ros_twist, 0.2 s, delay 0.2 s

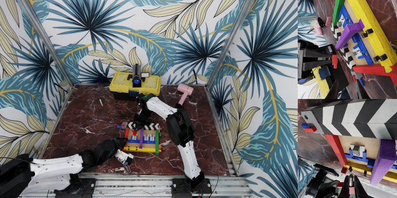R 290 2 85, -36 44 -83, -22 -90 -38, 6. L 211 60 97, 67 -52 -52, -32 43 -84, 27. Camera -109 -63 898, 62 -1 -79, 0 -100 2

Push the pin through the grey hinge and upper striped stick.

right_twist: {linear: {x: 0.000, y: 0.000, z: 0.000}, angular: {x: 0.00, y: 0.00, z: 0.00}}
right_gripper: {position: 0.000}
left_twist: {linear: {x: 0.019, y: -0.020, z: -0.013}, angular: {x: 0.00, y: 0.00, z: 0.00}}
left_gripper: {position: 0.026}
